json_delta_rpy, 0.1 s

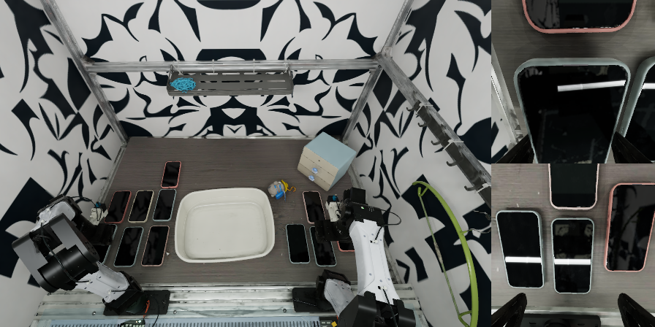R 174 -342 114, 19 1 -98, 1 -100 -1, 90. L 190 483 41, 0 1 -100, 0 -100 -1, 74. Camera -128 -42 885, 63 -1 -78, -2 -100 0

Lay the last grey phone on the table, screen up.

{"right": {"grip": 1.00}, "left": {"position": {"x": -0.1, "y": -0.3, "z": -5.0}, "grip": 0.67}}
